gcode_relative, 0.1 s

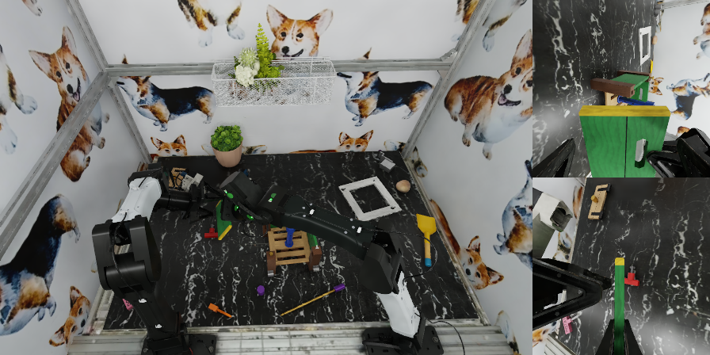R 325 168 205, 47 51 -73, 15 -85 -50, 8. L 355 214 188, 15 -85 -50, 4 -50 86, 94. Camera -130 61 891, 64 -1 -76, -3 -100 -1

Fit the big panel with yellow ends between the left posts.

T1 G91 G1 X0.0 Y0.0 Z0.0 A0.0 B0.0 C0.0 S0.0
T2 G91 G1 X-0.7 Y2.8 Z1.3 A0.0 B0.0 C0.0 S94.0
